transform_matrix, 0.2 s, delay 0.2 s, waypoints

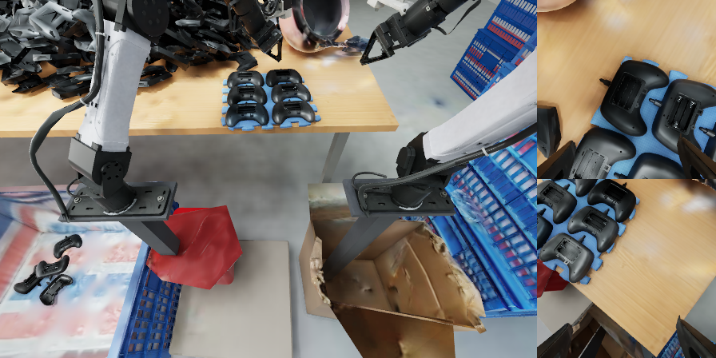R 294 -275 178, 43 36 -83, 64 -77 -1, 91. L 466 -25 111, 28 -44 -85, -86 -52 -1, 90. Camera -249 -3 418, 59 -2 -81, -2 -100 1
right matrix: 0.639 0.638 0.429 0.294 0.526 -0.770 0.362 -0.275 0.562 -0.006 -0.827 0.178; gripper: 0.091
left matrix: 0.433 -0.856 0.281 0.466 -0.734 -0.516 -0.442 -0.025 0.524 -0.014 -0.852 0.111; gripper: 0.090

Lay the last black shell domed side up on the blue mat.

right matrix: 0.637 0.641 0.429 0.294 0.530 -0.767 0.361 -0.276 0.560 -0.003 -0.828 0.177
left matrix: 0.436 -0.851 0.293 0.388 -0.730 -0.525 -0.437 0.047 0.526 -0.023 -0.850 0.171
